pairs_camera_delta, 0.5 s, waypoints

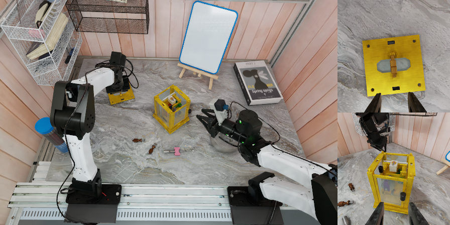R 127 6 782, -76 -43 49, 64 -64 42, 29. L -239 -115 969, -15 11 98, 96 -21 17, 34. Camera 839, 2 -54 -84

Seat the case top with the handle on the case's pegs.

R: position x=+0 y=+0 z=+0 rotation rx=-0.3 ry=+0.2 rz=-0.1 grip=+1 | L: position x=-3 y=-7 z=+15 rotation rx=+3.8 ry=-2.7 rz=-3.9 grip=+1
